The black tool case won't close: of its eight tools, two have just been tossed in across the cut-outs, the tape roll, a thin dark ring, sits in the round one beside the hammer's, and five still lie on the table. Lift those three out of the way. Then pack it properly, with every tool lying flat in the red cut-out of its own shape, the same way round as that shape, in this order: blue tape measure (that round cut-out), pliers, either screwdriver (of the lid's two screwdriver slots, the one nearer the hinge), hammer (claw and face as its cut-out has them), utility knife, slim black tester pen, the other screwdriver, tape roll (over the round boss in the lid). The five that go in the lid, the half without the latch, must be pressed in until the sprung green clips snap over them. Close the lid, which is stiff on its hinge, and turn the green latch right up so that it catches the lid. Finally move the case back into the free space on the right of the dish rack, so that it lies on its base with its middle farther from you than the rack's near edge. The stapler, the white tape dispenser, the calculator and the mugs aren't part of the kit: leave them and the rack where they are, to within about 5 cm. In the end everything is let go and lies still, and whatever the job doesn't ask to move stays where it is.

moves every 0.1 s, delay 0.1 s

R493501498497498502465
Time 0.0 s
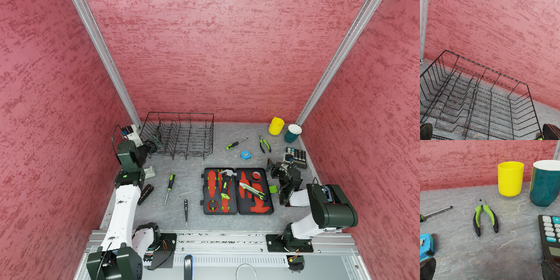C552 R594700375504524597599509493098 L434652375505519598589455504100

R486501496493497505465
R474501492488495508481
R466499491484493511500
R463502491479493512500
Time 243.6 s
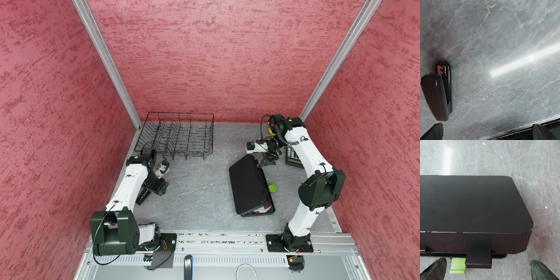C552 R555678360462592496492501600078 L436703330502600502591499459080

R499502497500500500494
R498503495500499500494
R499503495500500500489
R498504493500500500489
R498503491500500500490
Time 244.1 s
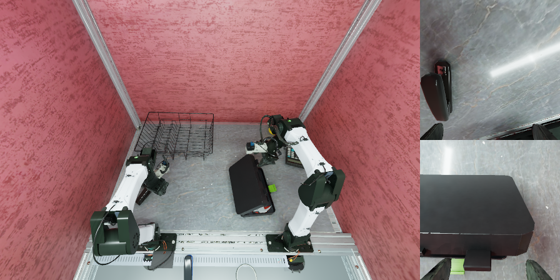C552 R555679360462592495492502600067 L436703330502600502591499459080

R498501492501499500495
R498497493
R498495493502500500489
R498495493501500500494
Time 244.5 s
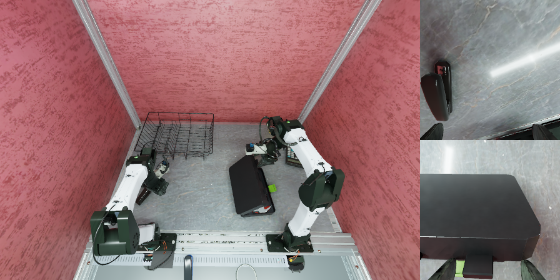C552 R555681359462592495492502600058 L436703330502600502591499459080

R499495492501500500489
R499496494500500500489
R500498496499500500489
R500500498499501500489
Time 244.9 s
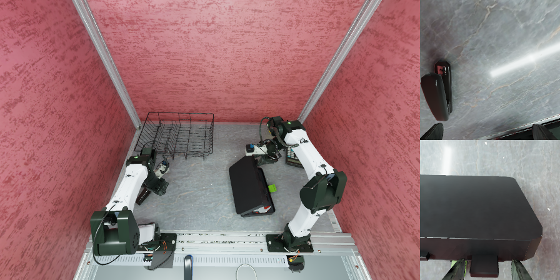C552 R555679358462592496491500600042 L436703330502600502591499459080

R500501498499501500489
R500501499499500500489
R500500499500500500489
R500499500500500500489
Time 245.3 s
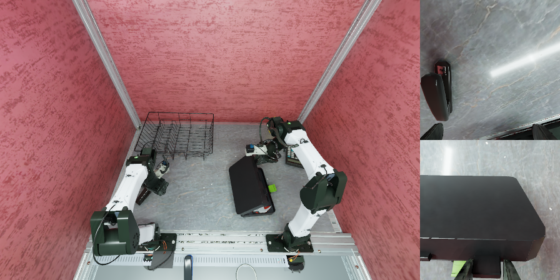C552 R555680358462592495492501600024 L436703330502600502591499459080

R500499500500500500489
R500499501500500500494
R500499501500500500494
R500499501500500500494
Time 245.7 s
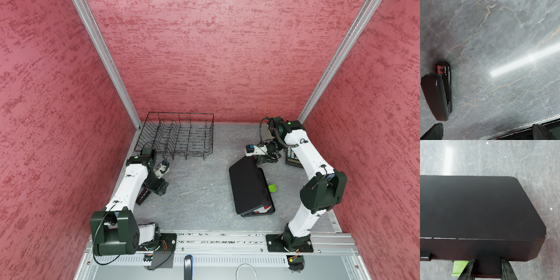C552 R555680358462592495492501600024 L436703330502600502591499459080

R500499500500500500504
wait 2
R507504501499500504500
R514508502499500508500
R522516501498499514500
R528523501498499518500
R531529501498499518500
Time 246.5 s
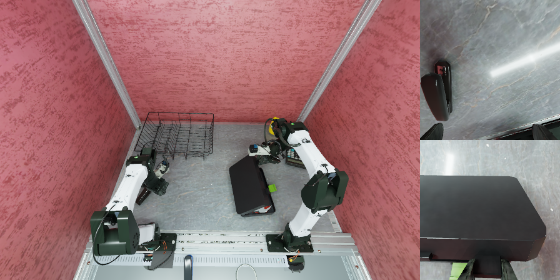C552 R558682358454589495491501600024 L436703330502600502591499459080

R531532501499499515500
R529538501499499512500
R529544502499498509500
R527549502499497505500
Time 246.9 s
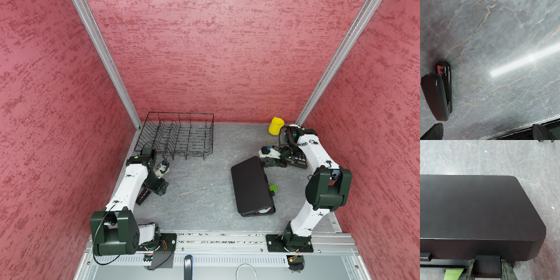C552 R567687358438578495494501600024 L436703330502600502591499459080

R526554502499497502500
R523557502500496499500
R520558502500496497500
R515547501500496496500
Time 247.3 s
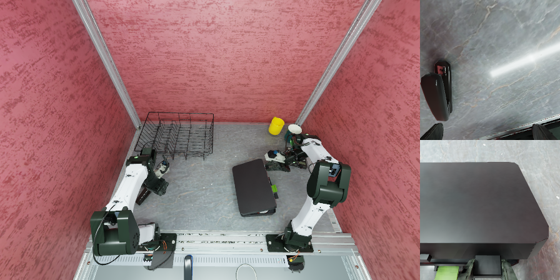C552 R575699359432573495495501600024 L436703330502600502591499459080

R511544501500496495500
R508541501500497496500
R507538500500497497500
R506537500500498497500
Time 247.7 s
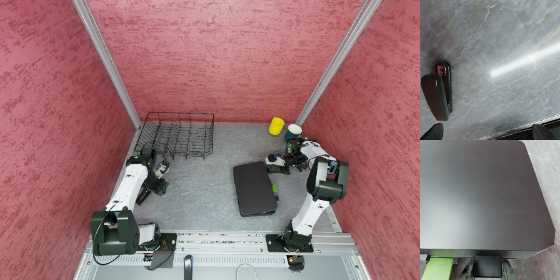C552 R577705359434575495493501600024 L436703330502600502591499459080

R505533500500498498500
R504531499
R503528499
R503527499
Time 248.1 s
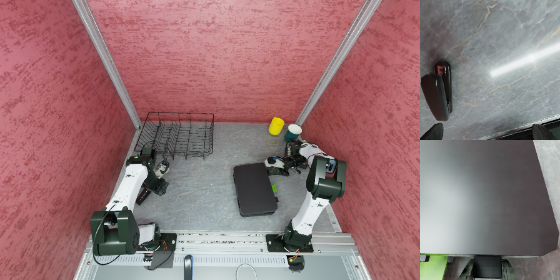C552 R578711359434575495493501600024 L436703330502600502591499459080

R503526499
R502526499
R502526499
R502523499
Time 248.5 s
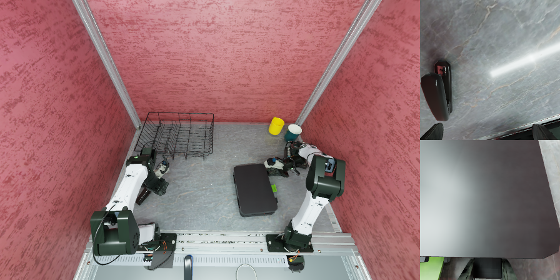C552 R578713359434575495493501600024 L436703330502600502591499459080

R502520498
R502518498
R502517498
R502517498
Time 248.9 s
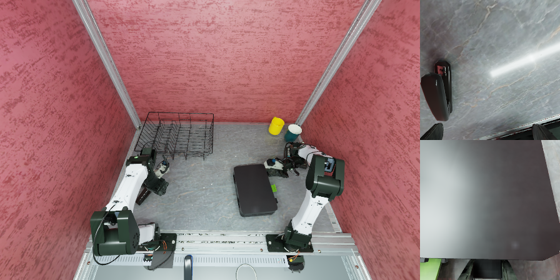C552 R578714359434575495493501600024 L436703330502600502591499459080

R502517498
R501515498
R501509498
R501504498
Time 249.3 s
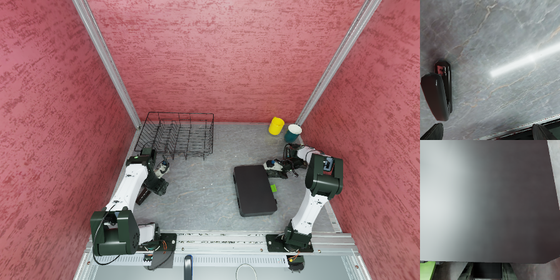C552 R578718359434575495493501600024 L436703330502600502591499459080

R501503498
R501503498
R501503498499499499522
R501503498499499499522
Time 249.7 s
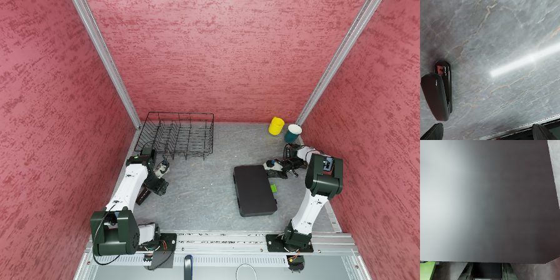C552 R579718360435576495492500600031 L436703330502600502591499459080

R500502497499499499514
R499498496
R498497497
R498496498
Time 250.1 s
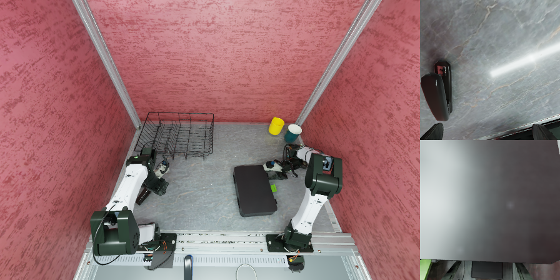C552 R579720359436576494491500600044 L436703330502600502591499459080

R509489499
R519482500499502501500
R529479496500509503460
R536481492500515504460
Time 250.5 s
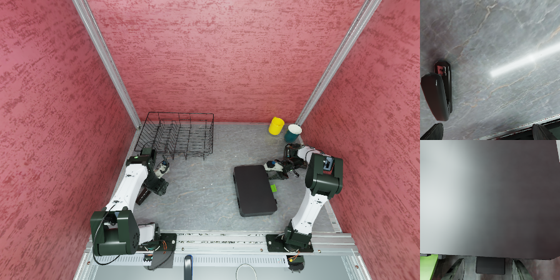C552 R581718359435576494491501600034 L436703330502600502591499459080

R532486484500520506476
R523486480501521506500
R518487482503523507500
R519489487505524506500
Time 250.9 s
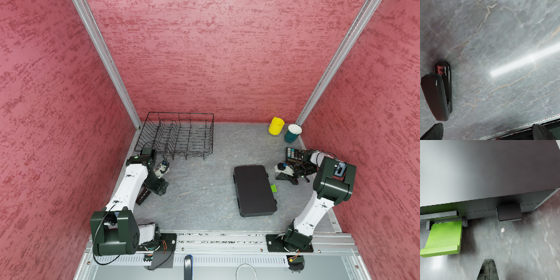C552 R591716351432573505512505599000 L436703330502600502591499459080

R515491497505518505500
R510495498506513503500
R505498498506510502500
R503499493505509502500
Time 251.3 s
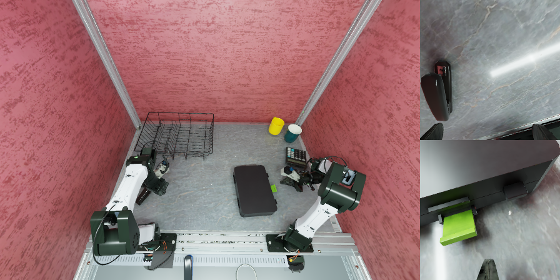C552 R595717347431571515525505597000 L436703330502600502591499459080

R505498495505508502500
R506495502506507501500
R504495503505505501500
R503495503505504500500
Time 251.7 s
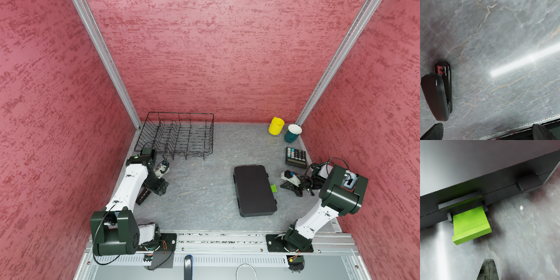C552 R595719343431570518530505595000 L436703330502600502591499459080

R502496501505503500500
R502497499505503501500
R502498499505503500500
R503497501505503500500
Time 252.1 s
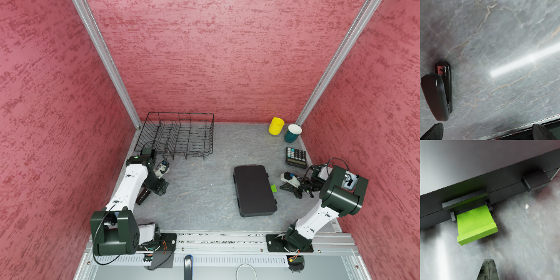C552 R594720342431570518531506595000 L436703330502600502591499459080

R503495504505503500500
R505493506506502500500
R505492506505502500500
R504492506505503500500
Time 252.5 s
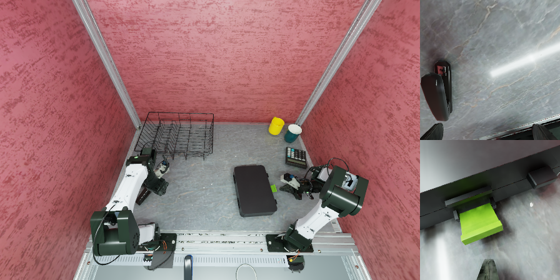C552 R594721341431570519531505595000 L436703330502600502591499459080

R503492506505503500500
R503493505504502500500
R502496504503502501500
R500499501
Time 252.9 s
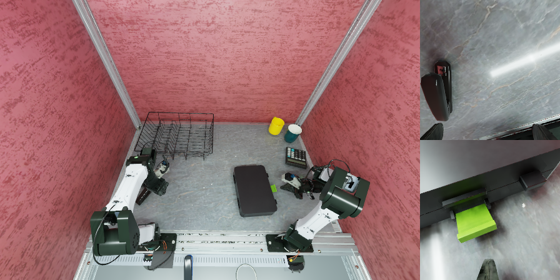C552 R595719342432569522533502595000 L436703330502600502591499459080

hold
hold
hold
hold
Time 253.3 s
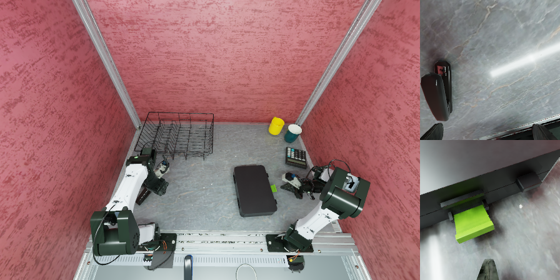C552 R595719342431568524533501594000 L436703330502600502591499459080

R497507500
R493514501499499500500
R488514500
R486512501
R483507501
